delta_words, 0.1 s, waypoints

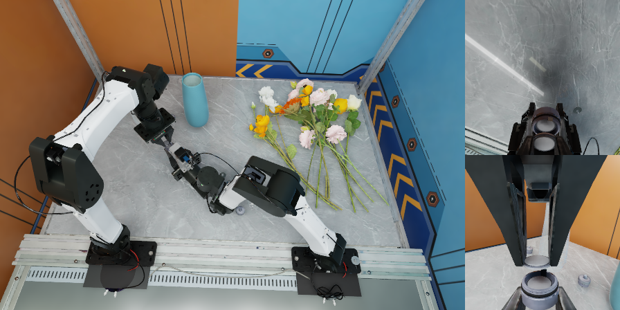R -180 712 441, -69 -16 71, 73 -11 68, 25. L -190 669 442, 15 99 -1, 72 -10 69, 18. Camera 837, 2 86 51, 100 -2 0

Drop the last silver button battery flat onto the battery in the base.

R tipaway 0 close 25 L right 3 down 6 away 1 tipaway 0 close 12
